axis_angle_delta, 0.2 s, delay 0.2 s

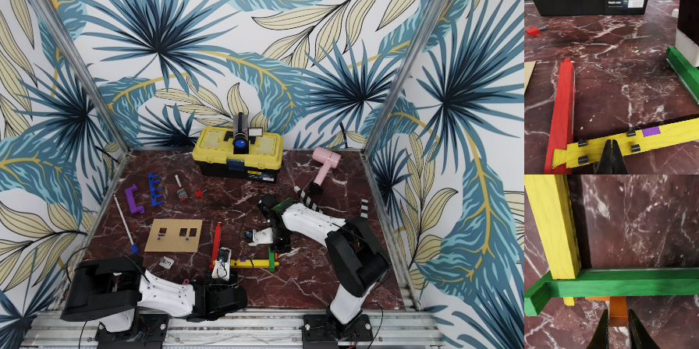R 240 -133 46, 0 1 -100, 100 -1 0, 15. L 181 37 43, 86 -15 -49, -17 -99 0, 0. Camera -109 -63 898, 62 -1 -79, 0 -100 2

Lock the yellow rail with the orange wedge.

right position: 0.0 0.0 0.0; gripper: 0.0
left position: -0.1 0.2 -1.5; rotation: -0.99 0.14 -0.07 0.3
